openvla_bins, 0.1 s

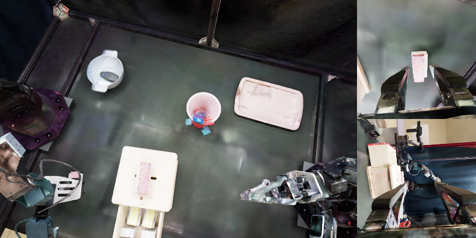R 146 160 471, -97 23 -7, -1 -33 -94, 58. L -309 199 656, 1 34 94, -100 1 1, 40. Camera 723, 0 -33 -94

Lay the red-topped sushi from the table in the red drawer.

128 128 128 128 128 128 240 128 128 128 128 128 128 160
